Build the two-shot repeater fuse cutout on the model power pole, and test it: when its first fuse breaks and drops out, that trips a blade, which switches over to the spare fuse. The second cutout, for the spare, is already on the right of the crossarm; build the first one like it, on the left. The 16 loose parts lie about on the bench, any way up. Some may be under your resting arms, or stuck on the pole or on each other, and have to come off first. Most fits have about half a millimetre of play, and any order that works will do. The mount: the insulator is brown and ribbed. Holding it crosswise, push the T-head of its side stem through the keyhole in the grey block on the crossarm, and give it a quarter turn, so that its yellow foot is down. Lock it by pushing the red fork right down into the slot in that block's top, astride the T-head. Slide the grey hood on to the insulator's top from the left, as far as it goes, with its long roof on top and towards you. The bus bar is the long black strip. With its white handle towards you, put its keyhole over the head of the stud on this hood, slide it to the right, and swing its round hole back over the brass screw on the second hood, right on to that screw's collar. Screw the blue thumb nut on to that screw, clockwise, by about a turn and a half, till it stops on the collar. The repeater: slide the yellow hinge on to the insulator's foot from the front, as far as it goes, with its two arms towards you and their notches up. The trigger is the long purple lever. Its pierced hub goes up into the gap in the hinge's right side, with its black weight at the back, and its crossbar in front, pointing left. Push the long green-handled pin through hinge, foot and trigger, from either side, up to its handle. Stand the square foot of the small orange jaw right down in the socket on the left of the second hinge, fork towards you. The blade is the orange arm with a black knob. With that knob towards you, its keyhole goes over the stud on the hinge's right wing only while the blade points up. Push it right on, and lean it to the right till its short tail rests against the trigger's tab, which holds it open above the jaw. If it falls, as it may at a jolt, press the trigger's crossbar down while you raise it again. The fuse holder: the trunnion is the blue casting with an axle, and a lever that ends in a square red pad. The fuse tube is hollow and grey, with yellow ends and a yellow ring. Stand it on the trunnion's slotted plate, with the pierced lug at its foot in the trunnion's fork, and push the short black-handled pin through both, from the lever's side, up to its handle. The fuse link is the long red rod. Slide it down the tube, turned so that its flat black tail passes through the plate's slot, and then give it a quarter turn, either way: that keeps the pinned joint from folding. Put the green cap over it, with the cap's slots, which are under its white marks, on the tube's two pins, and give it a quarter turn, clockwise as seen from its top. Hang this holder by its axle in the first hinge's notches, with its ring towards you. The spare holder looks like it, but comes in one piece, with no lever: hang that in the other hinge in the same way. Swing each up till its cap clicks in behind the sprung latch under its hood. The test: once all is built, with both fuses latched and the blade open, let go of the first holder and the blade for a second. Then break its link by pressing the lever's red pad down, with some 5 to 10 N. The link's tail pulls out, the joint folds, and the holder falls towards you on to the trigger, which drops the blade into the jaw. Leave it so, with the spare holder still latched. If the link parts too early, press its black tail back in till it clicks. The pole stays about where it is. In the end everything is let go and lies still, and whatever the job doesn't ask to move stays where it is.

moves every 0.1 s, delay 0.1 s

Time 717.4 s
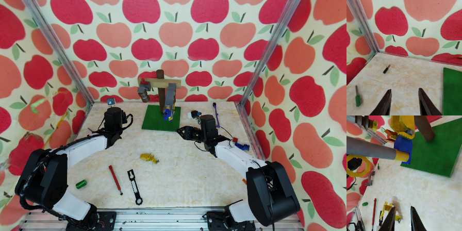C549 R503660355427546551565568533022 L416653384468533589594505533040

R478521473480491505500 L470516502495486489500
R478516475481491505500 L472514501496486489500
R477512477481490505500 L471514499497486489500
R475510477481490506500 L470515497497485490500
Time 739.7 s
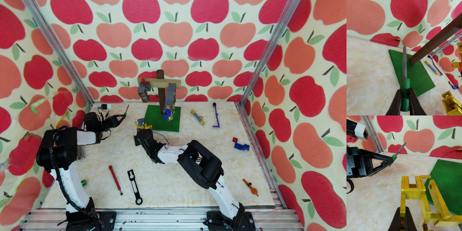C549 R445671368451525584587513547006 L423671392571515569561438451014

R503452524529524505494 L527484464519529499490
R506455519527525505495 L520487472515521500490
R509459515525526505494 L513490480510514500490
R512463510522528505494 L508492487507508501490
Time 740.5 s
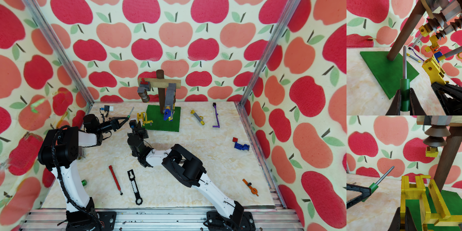C549 R447666375489497599599491511006 L429668385585505553547447430014

R515479501509515509494 L503497495501503500490
R512478505507509510495 L503497495501503500490
R508476508507506511494 L503497495
R505476509507504511494 L503497495
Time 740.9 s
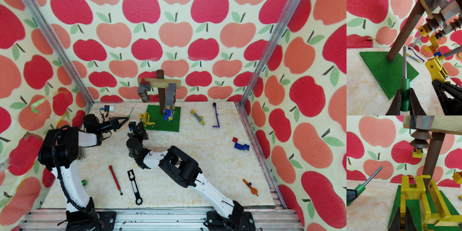C549 R450666374502493600599489497006 L429667384585505553547447429014

R506480511506503510494 L503497495
R507483513505503510494 L503497495
R507485513505503509494 L503497495
R504486510505502509494 L502497496
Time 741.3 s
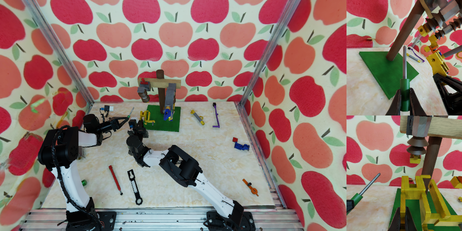C549 R451662377504491600599491495006 L429668384585505552546447429014

R502489507505501509494 L502497497
R501491504504501508494 L501497498
R501491504504501508494 L501497498
R501490504504501508494 L501497499
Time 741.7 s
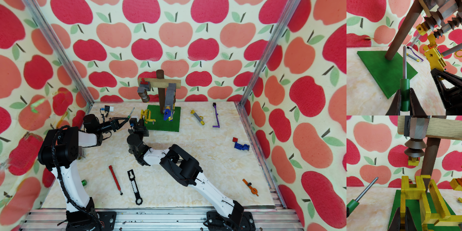C549 R451662378505491599599491495006 L429668384586505551545447428014

R501490504504501508494 L501497499
R501490504505501508495 L500497499
R501489504505501509494 L501497499
R501489504505501509494 L500496499
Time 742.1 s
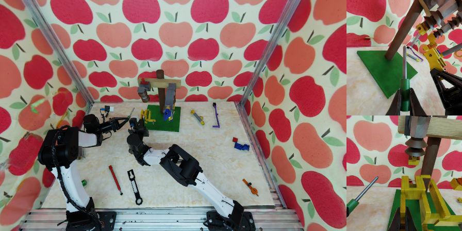C549 R451662378504491600599491495006 L429668383586505551545447428014

R501488504505501509494 L500496499
R501488504505501509494 L501496499
R501488504505501509494 L500497499
R501488504505501509494 L500497500
R501488504505501509494 L500496500
R502489503504501508494 L500496500
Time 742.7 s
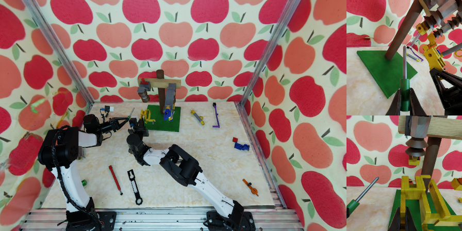C549 R450662378505490599600492495006 L429668383586505551545447428014

R503491502504501507494 L500496500
R503494501502501505494 L500496500
R502496501502501504494 L500496500
R502497500501500503494 L500497500
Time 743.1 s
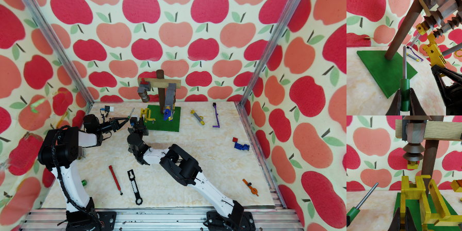C549 R451660379505489599600496494006 L429668383586505551545447428014

R502497500 L500497500
R502498500 L500497500
R502498500 L500497500
R502498500 L500497500
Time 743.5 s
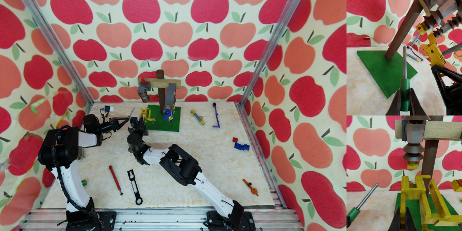C549 R451660379505488599600497494006 L429668383586505551545447428014

R502498500 L500497500
R502498500 L500497500
R502498500 L500497500
R501498500 L500497500
L500497500
L500497500
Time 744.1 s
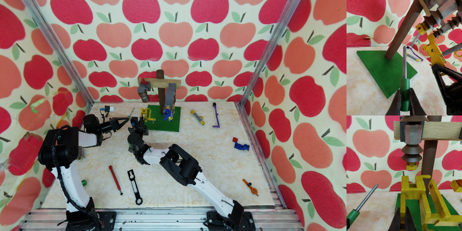C549 R451660379506488599600499494006 L429668383586505551545447428014

L500497500
L500497500
L500498500
hold
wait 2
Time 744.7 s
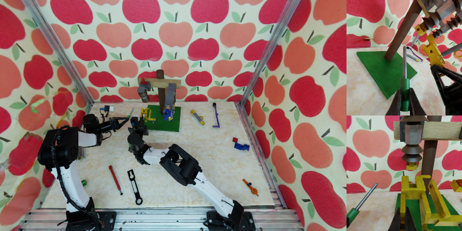C549 R451660379506488599600499494006 L429667383586504551545448428014

R502497506500501499495
R503495511
R502495511
R501494514
R498496513
R496498512
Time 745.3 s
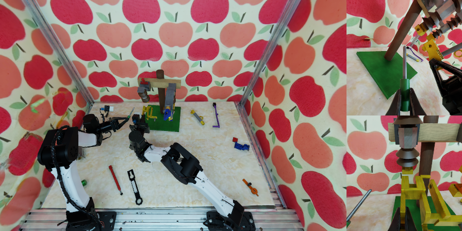C549 R453657382508487599600500492006 L429667383586504551545448428014

R495501510499499497494
R495504509498499497494
R495505510498499496494
R495505511498498496494
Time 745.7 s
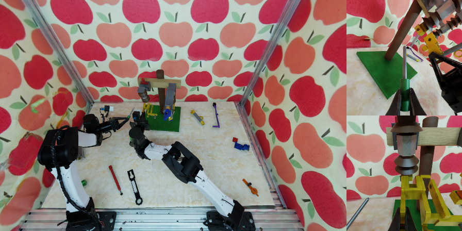C549 R454655385509487599600500491006 L429667383586504551545448428014

R496504510499498497494
R495505508499498497494
R495505505
R494506503499498498494
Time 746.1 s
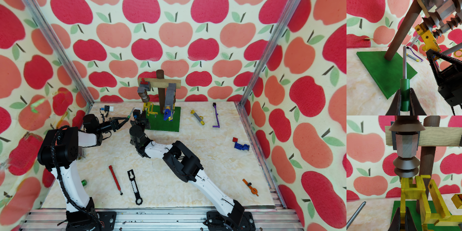C549 R454655387509487599600499491006 L429667383586504551545448428014

R494506502499498498494
R494506502499498498494
R494506502499498498494
R494506502
R495505502
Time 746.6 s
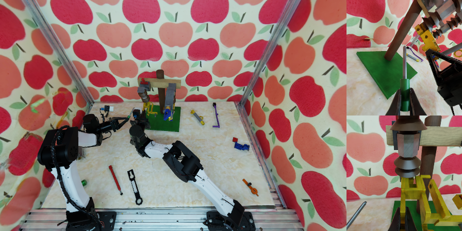C549 R454655387508487599600499491006 L429667383586504551545448428014

R496504501
R498501501
hold
hold
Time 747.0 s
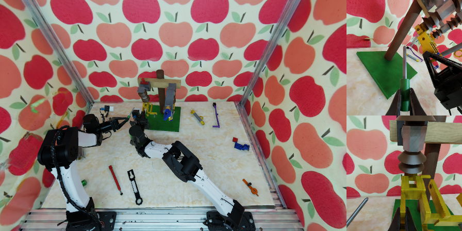C549 R453657387507488599600497493006 L429667383586504551545448428014

hold
hold
hold
R500500501500501499494
R501500502
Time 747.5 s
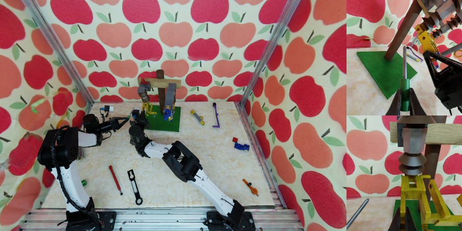C549 R452656387507488599600497493006 L429667383586504551545448428014

R501501502
R502501502
R502501503
R503501504500502498494
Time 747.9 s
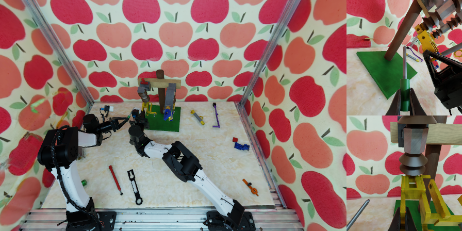C549 R452656388507488599600497493006 L429667383586504551545448428014

R503501504
R502500505
R502499506
R502498505
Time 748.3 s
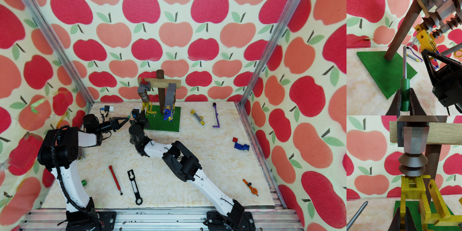C549 R452656389508487599600498492006 L429667383586504551545448428014

R502499504
R502500503
hold
hold
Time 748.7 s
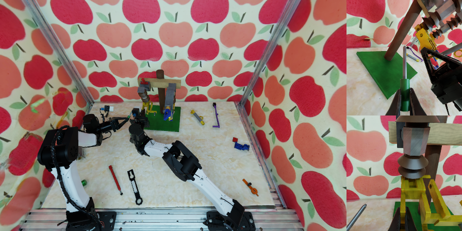C549 R452656390508487599600497491006 L429667383586504551545448428014

hold
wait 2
R501499503
R501498505
R501497508
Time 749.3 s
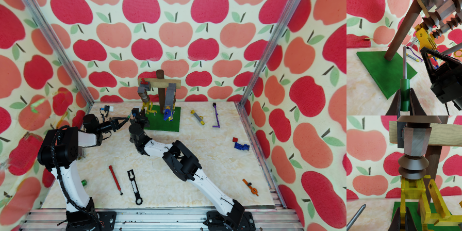C549 R452656390508487599600496491006 L429667383586504551545448428014

R501497509499500501494
R501496509
R501497509
R500498506
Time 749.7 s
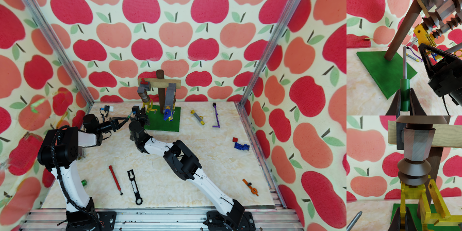C549 R453655393509488599599496490006 L429667383586504551545448428014

R500499504
R500499503
R500499502
R500500502
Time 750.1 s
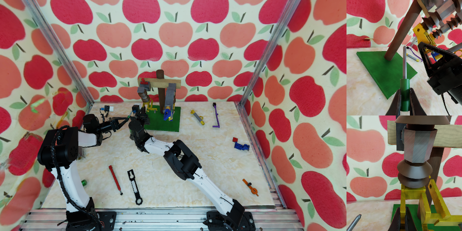C549 R453654393509488599599496490006 L429667383586504551545448428014

hold
R500500502
R500500502
R500500502
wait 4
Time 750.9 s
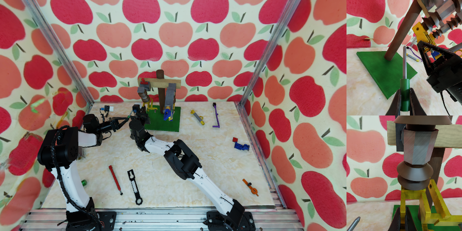C549 R453654394508488599600497491006 L429667383586504551545448428014

hold
R500501499500500500516
R500501499500500500516
R500501499500500500513
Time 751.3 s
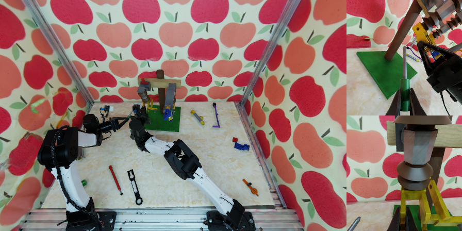C549 R453654394508488599600497492020 L429667383586504551545448428014

hold
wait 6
R498502487 L499498504507500504490
R495503476 L498495508514500509490
R495504467 L498493512519500512490
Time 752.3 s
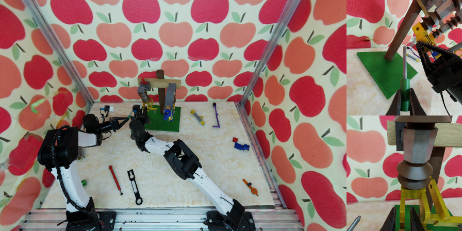C549 R453657393508489599600496492020 L429666384586504551546453425014

R493493461 L497494514521499514490
R500484469502498496508 L497497513521499515490
R509478482504497492508 L497499513521499515490
R515479491504495487500 L496499514521499516490
